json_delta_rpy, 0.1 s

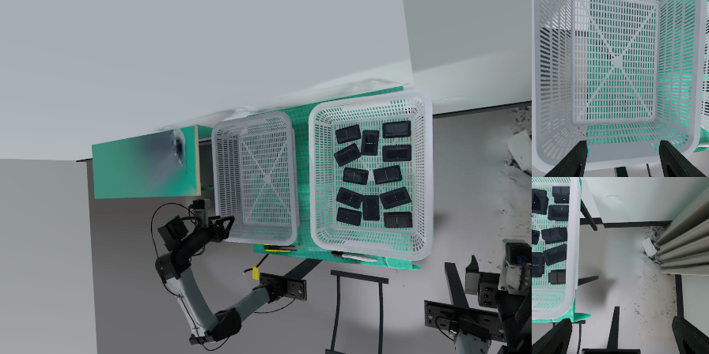R 273 -350 308, 48 2 -88, 2 -100 -1, 92. L 318 386 267, 39 -15 -91, 5 -98 18, 66. Camera 469 -217 1038, -1 49 -87, -3 -87 -49

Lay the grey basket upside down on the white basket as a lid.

{"left": {"position": {"x": 12.9, "y": 19.9, "z": -12.6}, "rotation": {"roll": -5.0, "pitch": -0.8, "yaw": 0.6}, "grip": 0.72}}
